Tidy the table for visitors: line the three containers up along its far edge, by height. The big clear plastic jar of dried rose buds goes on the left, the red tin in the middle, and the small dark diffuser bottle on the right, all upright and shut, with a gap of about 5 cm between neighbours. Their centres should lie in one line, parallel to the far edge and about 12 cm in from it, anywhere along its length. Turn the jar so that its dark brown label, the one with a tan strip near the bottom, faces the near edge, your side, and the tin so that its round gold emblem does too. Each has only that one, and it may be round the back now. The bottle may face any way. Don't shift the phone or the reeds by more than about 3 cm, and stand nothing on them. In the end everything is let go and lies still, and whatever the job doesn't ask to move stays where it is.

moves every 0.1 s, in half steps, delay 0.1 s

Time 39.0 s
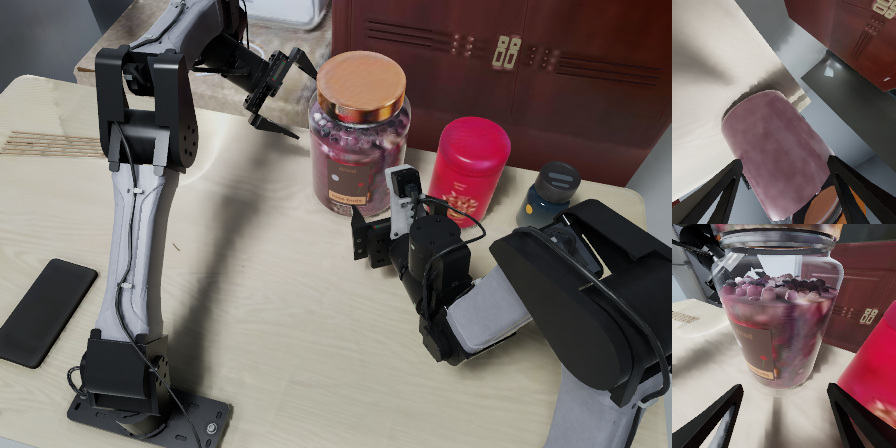C554 R519654373473522594596496528091 L489647415581555482553442562092

R516434419515494509500 L425388546524458500500
R515450429513496507500 L437400543524464500500
R509472455508498505500 L461436537518476501500
R504486474504498504500 L478464530514486501500
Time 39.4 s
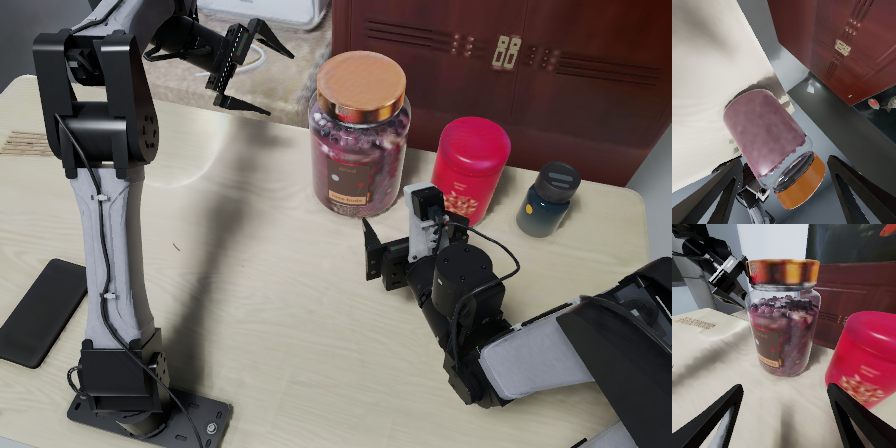C554 R521645361471516594595497530091 L477635418583556501540440569092

R501492488 L490476525514492501500
R501490488 L492476521514494503500
R501486488504498506500 L492476521514496503500
R501486490506498506500 L491474519516496503500
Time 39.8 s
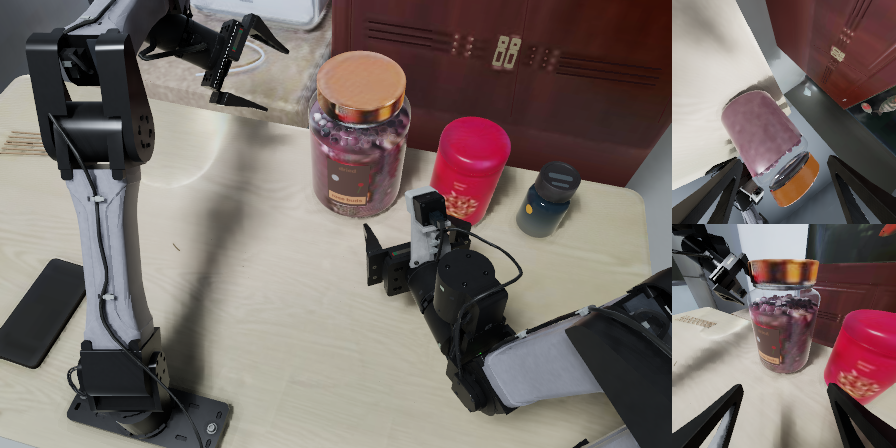C554 R522645360471517594595496530091 L476635419583556503537441572092

R499484492506498506500 L493474519516496503500
R498484494506498506500 L493474515514498501500
R496480498506498506500 L495480508510498501500
R496480500506498506500 L496490504
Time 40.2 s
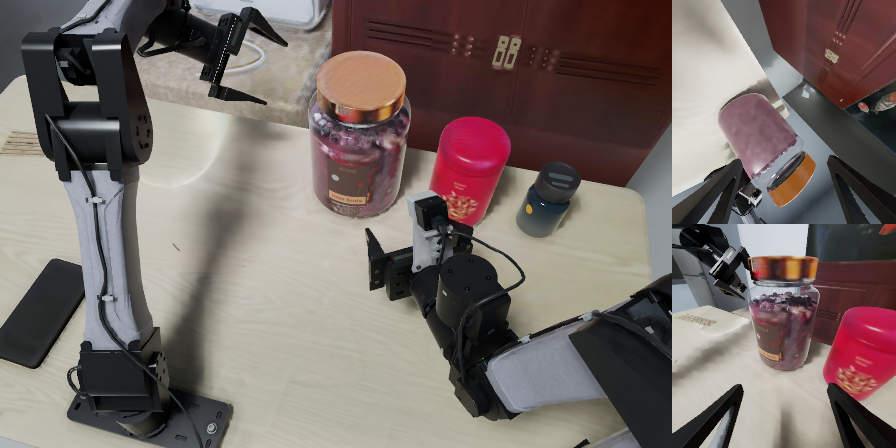C554 R522646359471517594595496530091 L476632420582556507537438569092

R496486500504498504500
R496492500
R498496500
hold
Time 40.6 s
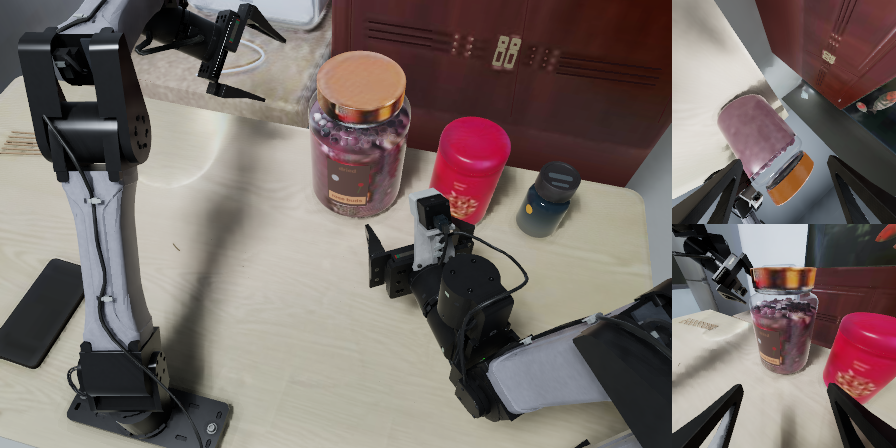C554 R522644359471514595595497530091 L475631421582556508537437568092

hold
hold
hold
hold
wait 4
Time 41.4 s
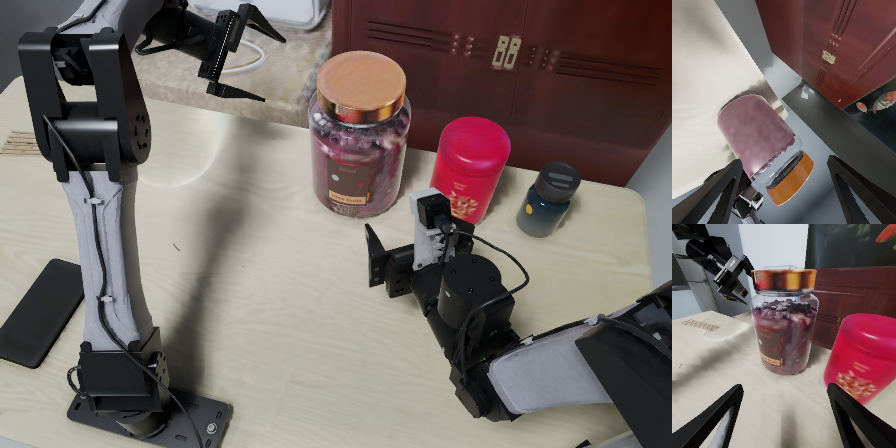C554 R522643359470514595595497530091 L475631421582556508537437568092

hold
hold
hold
hold
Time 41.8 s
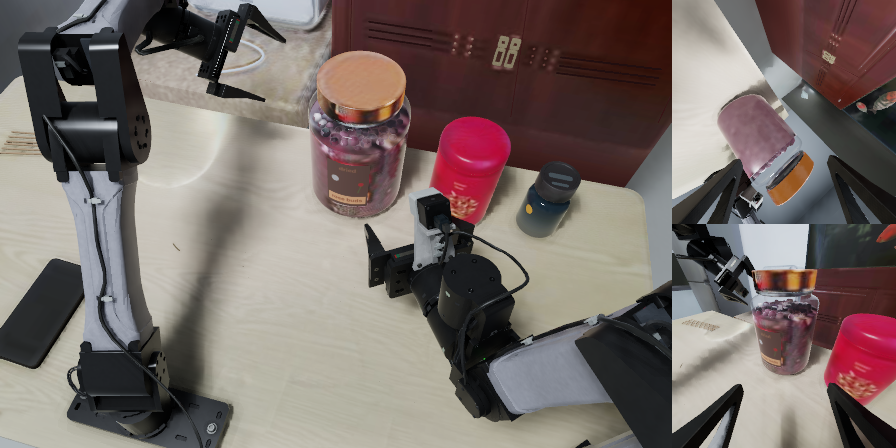C554 R522643359470514594595497531091 L475631421582556508537437568092

hold
